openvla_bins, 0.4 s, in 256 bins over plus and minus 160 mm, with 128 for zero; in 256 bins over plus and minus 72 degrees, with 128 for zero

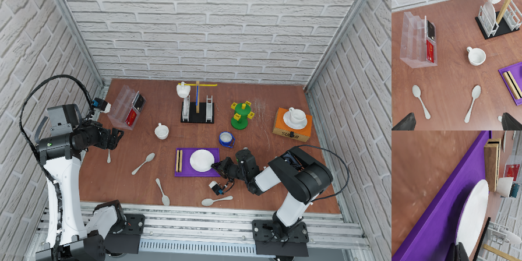R 80 156 974, -72 -8 69, -47 -67 -57, 4. L -294 -2 767, 24 -19 95, 94 29 -18, 84. Camera 932, -1 -54 -84

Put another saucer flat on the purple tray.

128 128 128 128 128 128 51 128 128 128 128 128 128 228
